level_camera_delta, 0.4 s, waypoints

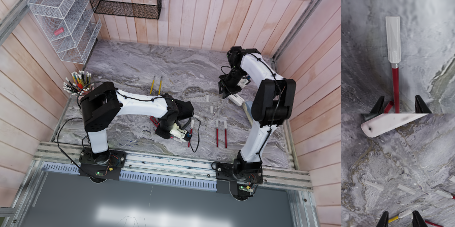R 275 749 511, -13 99 -6, 37 0 -93, 24. L -3 816 330, -5 100 -1, -43 -3 -90, 34. Camera 850, 2 88 47, 100 -2 0

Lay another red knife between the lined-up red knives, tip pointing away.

R500500500500500500501 L504494505502501495501
